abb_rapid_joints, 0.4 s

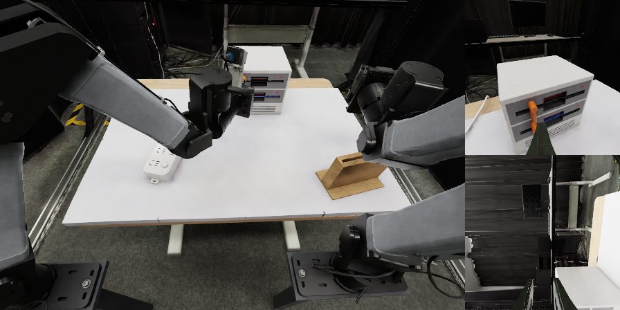R joints -18 80 21 59 -7 91, 378 -383 205, 98 -20 -1, -1 1 -100, 22. L joints -51 120 62 54 -26 -2, 408 -105 159, 91 -41 -7, -42 -91 0, 0. Camera -70 -50 465, 63 -5 -78, -5 -100 2
T_ROB_R: MoveAbsJ [-18.1,80.0,20.5,58.7,-6.8,90.6], vmax, fine, tool0;
T_ROB_R: g_MoveTo 22.0;
T_ROB_L: MoveAbsJ [-51.2,120.3,61.7,54.1,-26.4,-2.3], vmax, fine, tool0;
T_ROB_L: g_MoveTo 0.0;

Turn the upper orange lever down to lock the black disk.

T_ROB_R: g_MoveTo 22.1;
T_ROB_L: MoveAbsJ [-44.4,106.0,48.4,53.0,-23.5,-1.8], vmax, fine, tool0;
